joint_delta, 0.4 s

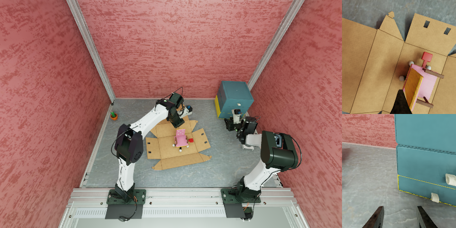R joints -13 100 40 36 -25 -10, 452 -335 105, 90 23 -38, 25 -97 0, 41. L joints -34 113 104 -58 11 25, 370 16 167, 20 -37 -90, -88 -48 0, 0. Camera -130 85 869, 64 -2 -77, -1 -100 2

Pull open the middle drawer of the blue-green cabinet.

R489517527548613559499 L502501504499499500500
